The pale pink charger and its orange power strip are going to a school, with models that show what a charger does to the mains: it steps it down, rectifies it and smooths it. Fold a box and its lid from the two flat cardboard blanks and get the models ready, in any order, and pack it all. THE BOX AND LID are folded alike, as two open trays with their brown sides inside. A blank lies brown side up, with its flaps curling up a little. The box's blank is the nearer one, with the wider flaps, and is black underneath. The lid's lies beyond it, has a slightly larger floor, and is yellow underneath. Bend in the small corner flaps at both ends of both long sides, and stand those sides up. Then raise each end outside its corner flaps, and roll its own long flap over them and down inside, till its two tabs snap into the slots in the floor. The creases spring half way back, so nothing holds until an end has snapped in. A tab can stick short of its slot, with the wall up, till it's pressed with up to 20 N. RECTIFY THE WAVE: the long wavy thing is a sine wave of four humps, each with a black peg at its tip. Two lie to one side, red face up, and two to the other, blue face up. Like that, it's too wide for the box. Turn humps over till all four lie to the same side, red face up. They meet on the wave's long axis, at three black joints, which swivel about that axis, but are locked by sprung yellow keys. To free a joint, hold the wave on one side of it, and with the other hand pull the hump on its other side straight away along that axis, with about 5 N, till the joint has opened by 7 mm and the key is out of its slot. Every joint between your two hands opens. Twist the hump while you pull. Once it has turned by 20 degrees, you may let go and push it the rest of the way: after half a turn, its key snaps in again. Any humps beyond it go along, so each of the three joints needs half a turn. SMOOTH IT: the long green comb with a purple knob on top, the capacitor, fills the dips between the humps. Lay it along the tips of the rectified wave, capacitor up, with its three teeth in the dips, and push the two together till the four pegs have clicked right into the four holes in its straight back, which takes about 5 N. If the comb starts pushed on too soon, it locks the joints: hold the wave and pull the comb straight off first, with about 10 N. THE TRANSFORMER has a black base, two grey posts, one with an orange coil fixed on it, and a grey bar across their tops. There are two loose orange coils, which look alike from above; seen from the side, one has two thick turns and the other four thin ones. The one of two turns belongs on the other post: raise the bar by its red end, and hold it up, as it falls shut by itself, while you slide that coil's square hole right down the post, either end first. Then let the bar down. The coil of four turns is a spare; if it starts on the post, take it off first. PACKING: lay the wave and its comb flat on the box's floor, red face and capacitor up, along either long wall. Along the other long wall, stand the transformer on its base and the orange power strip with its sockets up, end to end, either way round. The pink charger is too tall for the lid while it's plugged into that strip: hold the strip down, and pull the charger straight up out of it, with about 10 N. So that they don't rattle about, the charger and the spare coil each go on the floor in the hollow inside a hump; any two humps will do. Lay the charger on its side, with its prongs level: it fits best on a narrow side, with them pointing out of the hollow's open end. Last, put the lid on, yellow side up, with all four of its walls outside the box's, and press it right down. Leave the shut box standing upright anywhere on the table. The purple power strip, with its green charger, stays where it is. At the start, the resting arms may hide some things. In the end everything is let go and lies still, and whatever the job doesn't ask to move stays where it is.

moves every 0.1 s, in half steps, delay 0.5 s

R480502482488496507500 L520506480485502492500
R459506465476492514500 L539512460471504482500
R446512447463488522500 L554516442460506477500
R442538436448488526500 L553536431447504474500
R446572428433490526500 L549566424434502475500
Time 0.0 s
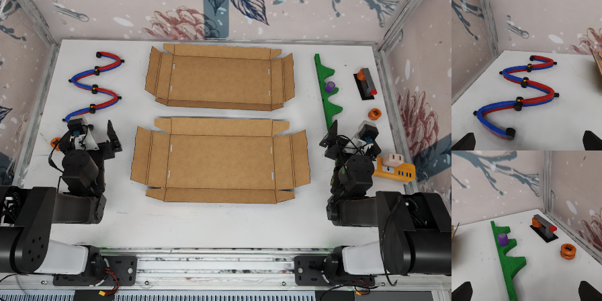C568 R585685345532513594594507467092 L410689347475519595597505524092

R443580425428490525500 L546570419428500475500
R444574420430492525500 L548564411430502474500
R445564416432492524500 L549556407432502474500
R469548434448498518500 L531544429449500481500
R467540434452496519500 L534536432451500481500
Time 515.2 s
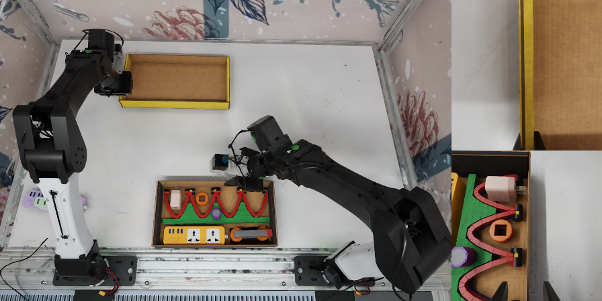C568 R500694310434575498497499600031 L421708386500594533600501500008

R497496503 L502490500
R498494501 L502490500
R500494502 L500490500
R499494504 L500490500
R499494504 L502490500
R498494501 L500490500
R498494501 L500490500
R498494501 L500490500
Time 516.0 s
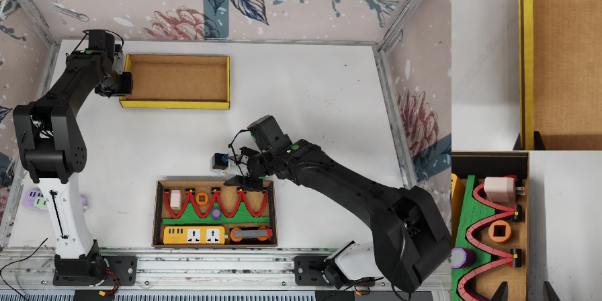C568 R500694311433575498497500600031 L421708386500594533600500500008

R493512504502502500500 L500490500
R488528505 L500490500
R488532505 L500490500
R491536502 L500490500
R491528502 L502490500
R492526500 L500490500
R493520496 L502490500
R493520494 L500490500
R493518494 L502490500
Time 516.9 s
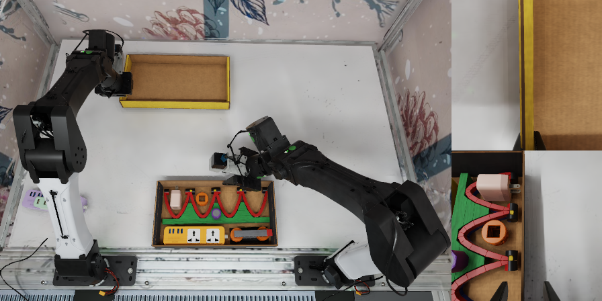C568 R499698312433574499499500600031 L421708386500594533600500500008

R495522495 L500490500
R495524495 L502490500
R495522495 L500490500
R497516495 L500490500
R499510496 L502490500
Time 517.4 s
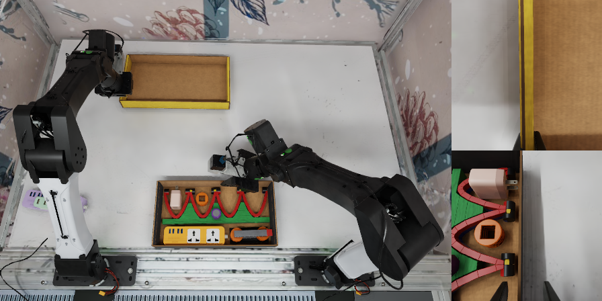C568 R498701312432574500499500600031 L421708386500594533600500500008

R500508498 L500490500
R501508496 L500490500
R501508496 L500490500
R501508496 L502490500
R501508496 L500490500
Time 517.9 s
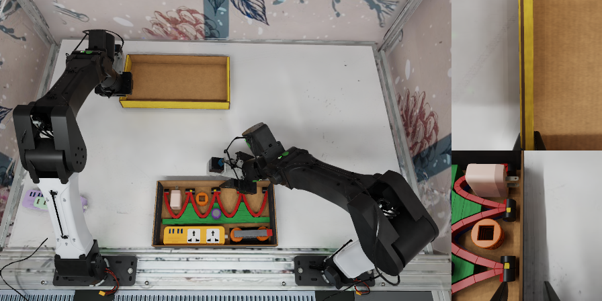C568 R497704312432573499499500600031 L421708386500594533600500500008

R501508494 L500490500
R501508494 L500490500
R501508494 L500492500
R501508496 L500492500
R501508496 L502492500
R501508496 L501492502
R503508497 L501492502
R503510495 L501492502
R506514493 L501492502
R506514493 L501492502
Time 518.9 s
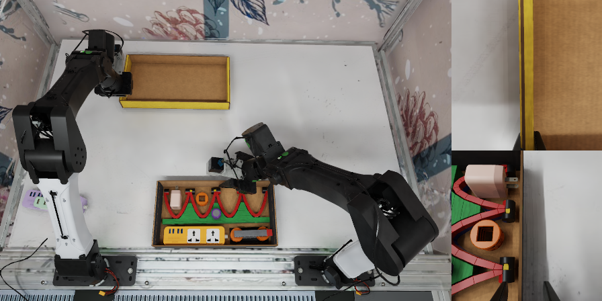C568 R497704312432573500499500600031 L421708386500594533600500500008

R503512495499502496500 L501492502
R502508499501502496492 L501492502
R500508498501502496492 L501492502
R500508498501500496484 L501494502
R501508496500500498485 L501496502
R503506497500500498488 L501496502
R502506499500500498491 L501496502
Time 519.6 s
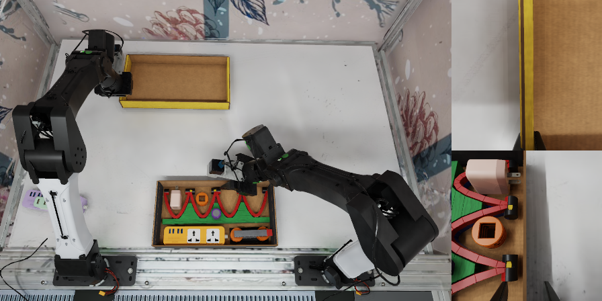C568 R497705311432574499499500600029 L421708386500594533600501500008

R502504499500500498494 L501496502
R502504499 L501496502
R502504499 L501496502
R502504499
R495494513506502500498
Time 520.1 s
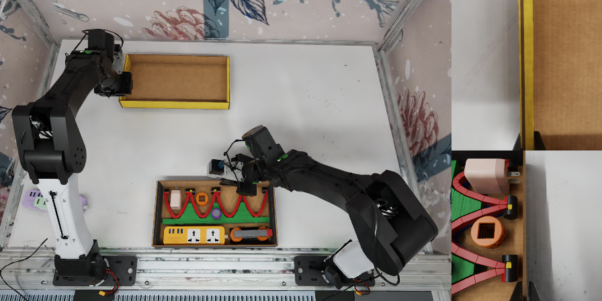C568 R497706311432574499500500600004 L421708386499594533600501500008

R485484527512502503498
R480478538513502505498
R475474547517504506498
R470470560519504507498
R464468567521504507498
R458468576521504507498
R455468579519502507498
R449468584517502506498
R447468586517502506498
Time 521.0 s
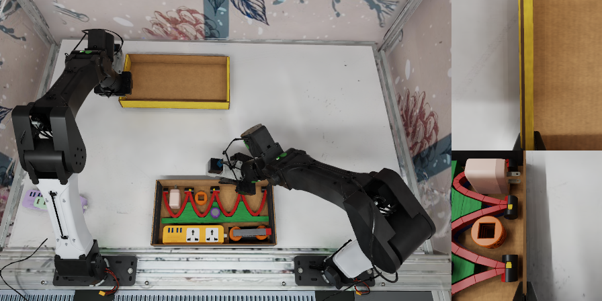C568 R496706312432574499499501600002 L421707386499594533600501500008

R449468586517502506498
R449468584515502506498
R449468584515502506498
R449468584513502505498
R452466583513502505498
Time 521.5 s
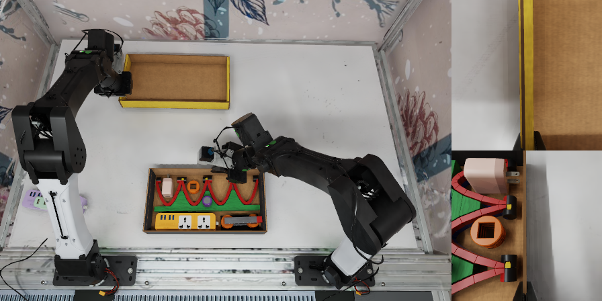C568 R490706321432573500500499600002 L421707386499594533600501500008

R452468583513500505498
R454468581513500505498
R454468581513502505498
R457468580511502505498
R457468580511502505498
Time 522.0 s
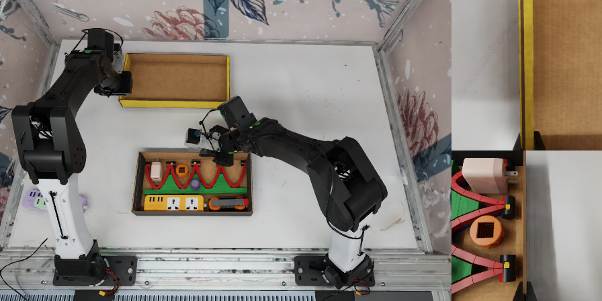C568 R482705333432573501500498600002 L421707386499594534600501500008

R457468578511502505498
R464470569509502504498
R475470556509502504498
R480474546507500504498
R481476543505500503498
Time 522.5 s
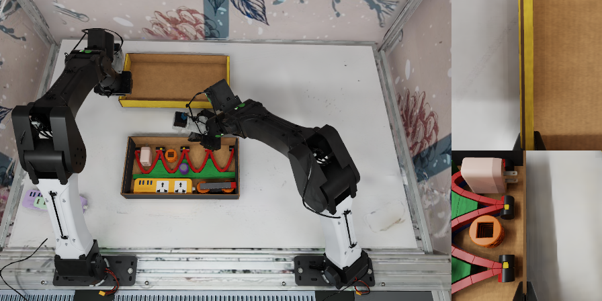C568 R473705344432573501500498600002 L421707386499594534600501500008

R483478541505500503498
R487482536506502501498
R488484530504502501498
R489486528504502501498
R489488528502502499498
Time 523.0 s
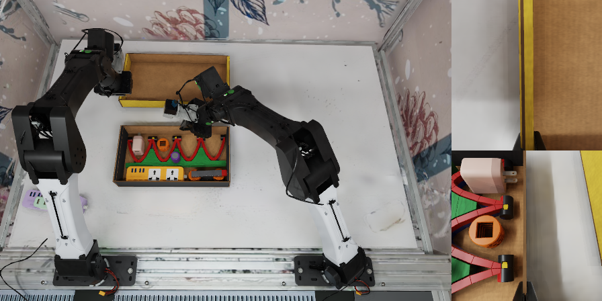C568 R467705353432573501500498600002 L421707386499594534600501500008

R489490526
R490492524
R495492519
R498492516
R498492514
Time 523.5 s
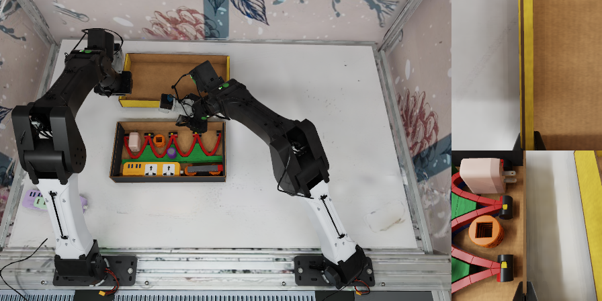C568 R464706356432573499499500600002 L421707386499594534600501500008

R499492512
R499492512
R499492512
R499492512
R499492512
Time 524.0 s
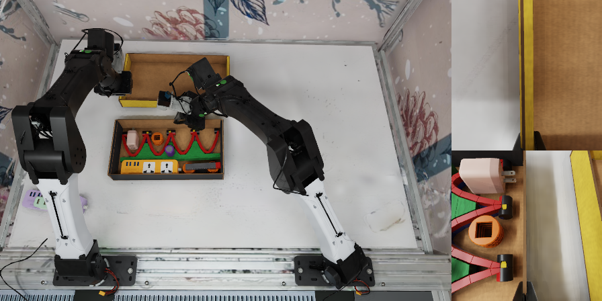C568 R463706357432573498498501600002 L421707386500594534600501500008

R500492515
R501492513
R499492510
R502492509
R502494509
R502494509
R502494509
R502492509
R502494509
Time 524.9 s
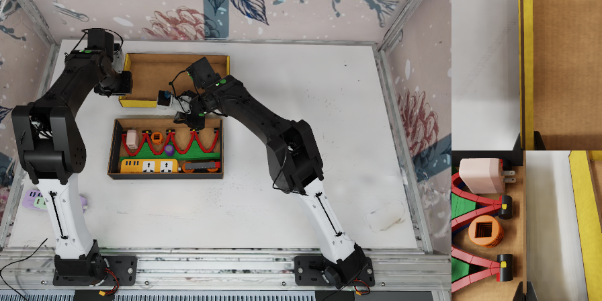C568 R462706358432574499499501600002 L421707386500594534600501500008

R500492508
R500492508
R500492508
R500492508502502499528
R500492508502502499528
R501494504500500500519
R503508495
R505514489494498499500
R504514491494498499500
R520490487492498498500
R534464482490496498500
R540450481490496498500
R546420483494494500500
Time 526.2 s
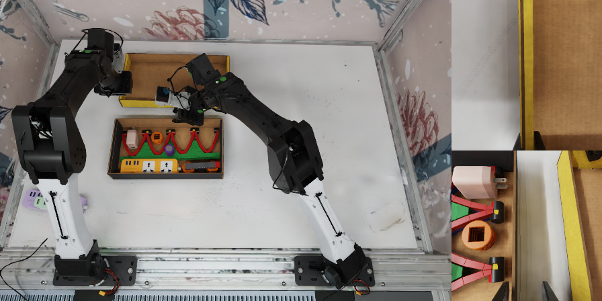C568 R462703360432574503500497600029 L421707386500594534600501500008

R545388485499494506500
R533388484502492509500
R529382485505490512500
R526386486505490512500
R522406485503490511500
R519426497513486520513
R515444506524480529513
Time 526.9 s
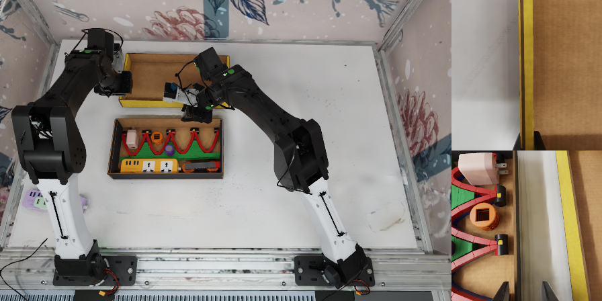C568 R470698360436577501502501600029 L421707386500594534600501500008

R510456511530476535519 L498472491
R503456521538476537512 L498442485498500501492
R495454519537478534507 L496430483
R494446515540476537509 L495416480
R498438514545474541509 L493422471
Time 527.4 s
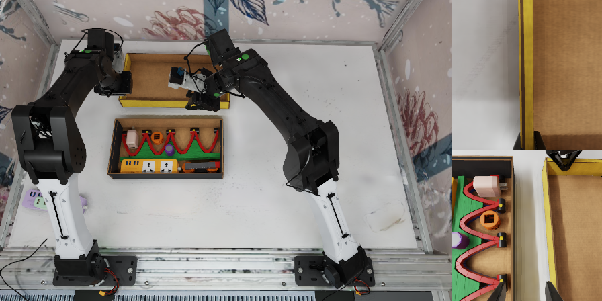C568 R474685362432573504501495600038 L421707386500594534600501500008

R507436512551472542509 L492426465494500500492
R511434513556472541505 L491426465494500500492
R515432506560472540500 L489430462
R517432498562472539500 L490434460496498501492
R523436489561474536500 L494452445495500497492
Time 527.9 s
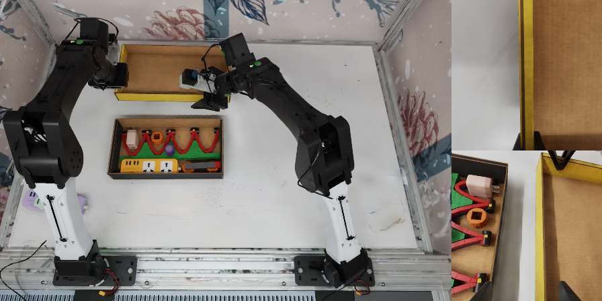C568 R477686367422562509495479598059 L421695385500593536600500500008

R534450488558476531500 L499460432495502495492
R543462484557478527500 L505474415496504493492
R550472482556482523500 L509488407496506491492
R564482483555488518500 L512498398494510490492
R571486487555492518500 L514502396492514490492
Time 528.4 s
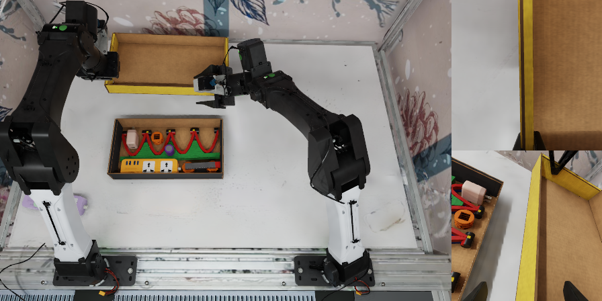C568 R480681369410541513490451587066 L419680382496593537600504501008

R544472482548490514500 L514508431493512494492
R545468478546492514500 L512514431491512494492
R557472480548494512500 L510518420489512495492
R552480482537498509500 L509524426487512495492
R556480481541500510500 L505518417486512498492
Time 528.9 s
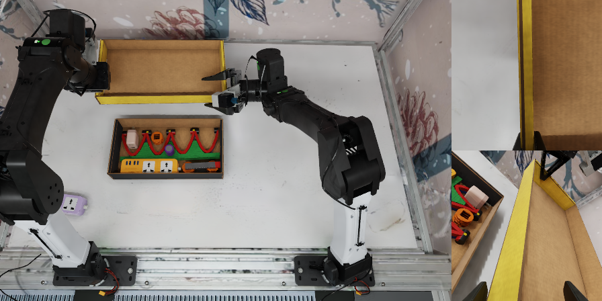C568 R486678365403523511490427568066 L418673367495592539600503505009

R562484477545500510500 L503518410486514498492
R556490481535502507500 L502524418484514500492
R556488473537500508500 L501522416485512500492
R543482453541492509500 L501520424488508499492
R528484445535488507500 L502524435488504497492
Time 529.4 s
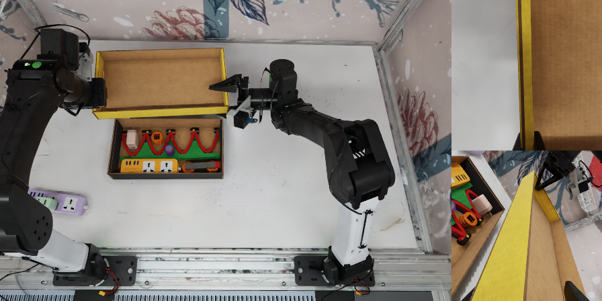C568 R490675358401512505492412546067 L419671356497591541600500506009

R529478441540486506500 L499520438490502498492
R531476444540488506500 L500522444490500498492
R534480441540488506500 L498526442490500498492
R525480453531490506500 L497524456490500499492
R520482455530490506500 L496526474490500499492
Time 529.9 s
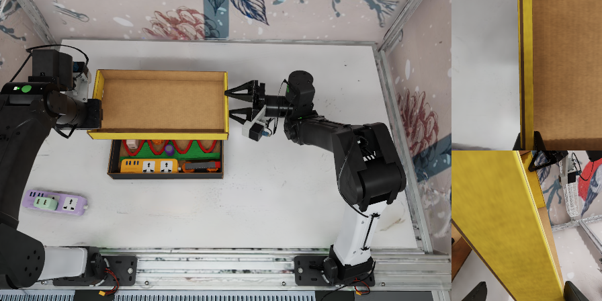C568 R500676355401506509497404528067 L419671341498593537600502501008

R517484459528490503500 L497528487490500499492
R519488459526490503500 L499530489488500499492
R518488461524492502500 L498530491488500499492
R518490463522492504500 L498530491488500499492
R515494465512494501500 L498530491490500499492
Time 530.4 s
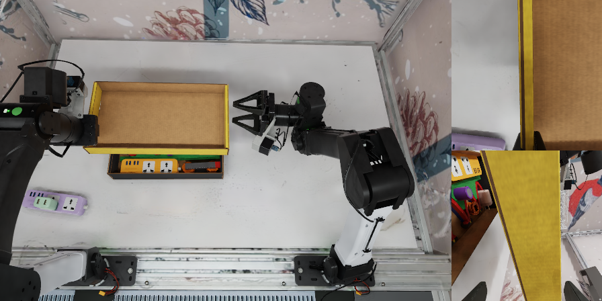C568 R504675348400502506499401511067 L419670332499592538600501500008

R514496469504494501500 L498530491490500499492
R511498472 L498528493490500499492
R509498473500494500500 L498528493490500499492
R506496477 L498528493490500499492
R505496479 L498528493490500499492
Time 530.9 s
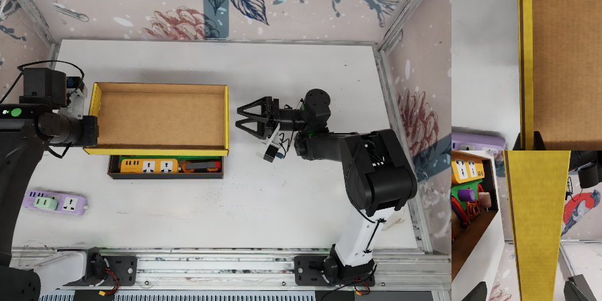C568 R507674344400500503500400500067 L419670331499593538600501500008

R505496479 L498528493490500499492
R505496481 L498526493490498499492
R507496481 L499522496492498498492
R505496481 L499514498
R505496481 L498510500
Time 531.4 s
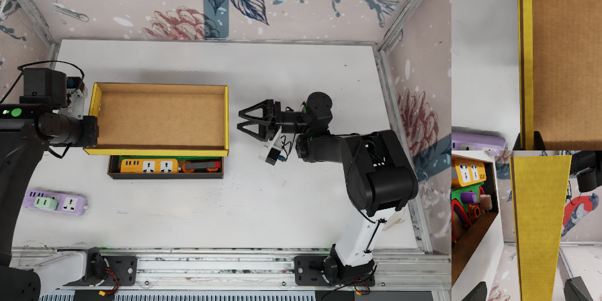C568 R508675343400500502500400499067 L419670331499593537600501500008

R505496481 L500508500
R505496481 L500508500
R505496481 L502508500
R506494485 L502508500
R504494491 L502508500
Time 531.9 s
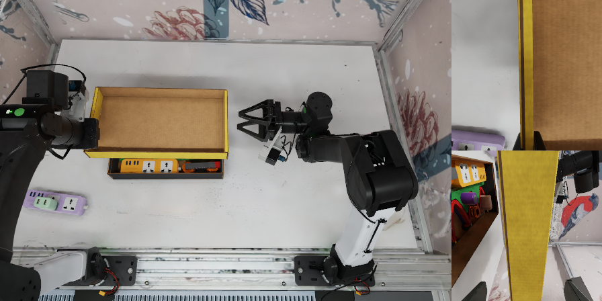C568 R508675343400500502500400499067 L419672330499594535600501500008

R503496495 L502506500
L500506500
L500506500
L500506500
L500506500
